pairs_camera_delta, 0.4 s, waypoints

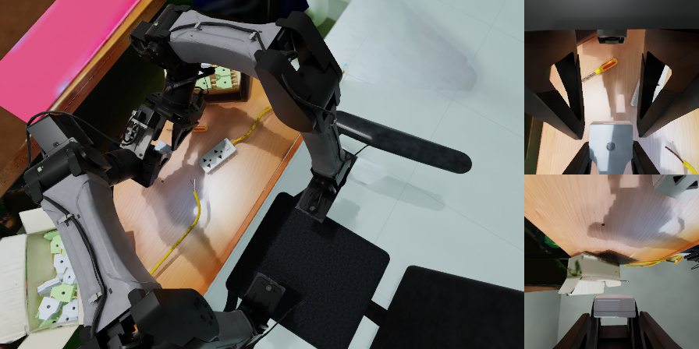R -213 -77 579, -38 81 44, 88 47 -10, 46. L -229 -48 579, 27 -28 92, 87 48 -10, 36. Camera 698, 0 -20 -98

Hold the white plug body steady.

R: position x=-1 y=+2 z=+0 rotation rx=-0.2 ry=+0.1 rz=+0.0 grip=-7 | L: position x=+0 y=+0 z=+0 grip=-1
